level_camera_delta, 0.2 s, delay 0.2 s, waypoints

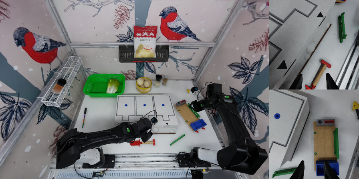R 398 658 410, -16 88 44, 93 0 35, 34. L 95 740 263, 56 77 31, 54 -6 -84, 39. Camera 878, 0 76 65, 100 0 0

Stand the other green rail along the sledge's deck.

R498504511503500503500 L610526461511502491499
